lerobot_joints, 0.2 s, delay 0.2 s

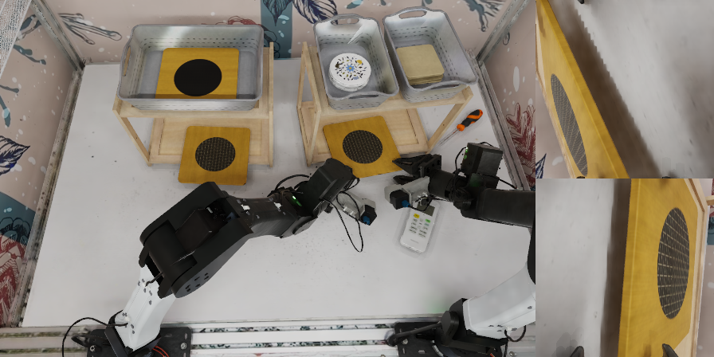R joints -12 99 35 16 -43 -114, 370 -265 30, 61 58 -55, 55 18 81, 43. L joints -54 125 72 19 -10 84, 355 -132 32, 62 -55 -56, -41 39 -83, 41. Camera -23 50 808, 44 -1 -90, -2 -100 0
{"right_j1.pos": -11.6, "right_j2.pos": 99.2, "right_j3.pos": 35.1, "right_j4.pos": 15.7, "right_j5.pos": -43.2, "right_j6.pos": -114.0, "right_grip.pos": 46, "left_j1.pos": -54.1, "left_j2.pos": 124.9, "left_j3.pos": 71.5, "left_j4.pos": 18.8, "left_j5.pos": -9.7, "left_j6.pos": 83.8, "left_grip.pos": 44}

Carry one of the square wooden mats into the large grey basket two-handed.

{"right_j1.pos": -10.0, "right_j2.pos": 101.0, "right_j3.pos": 36.4, "right_j4.pos": 23.0, "right_j5.pos": -42.3, "right_j6.pos": -112.2, "right_grip.pos": 39, "left_j1.pos": -53.4, "left_j2.pos": 126.4, "left_j3.pos": 72.7, "left_j4.pos": 24.0, "left_j5.pos": -9.0, "left_j6.pos": 81.3, "left_grip.pos": 36}
